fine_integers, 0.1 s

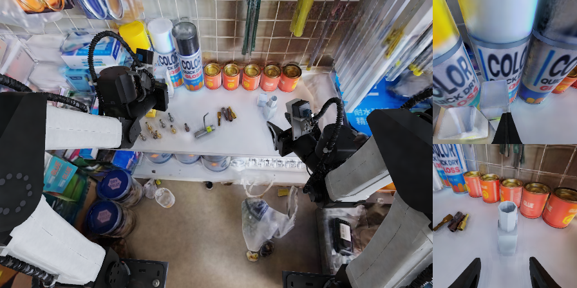R 400 -131 39, 84 47 -25, 50 -87 3, 55. L 481 198 87, 91 -19 -37, -21 -98 -1, 0. Camera 56 0 549, 46 6 -89, 7 -100 -3
39979,-13055,3904,-21932,-6132,-17145,5504,48132,19813,8731,24987,-2792,16923,0

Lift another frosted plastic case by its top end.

39993,-13050,3898,-21932,-6132,-17145,5450,46572,20368,9383,25079,-2688,16968,0
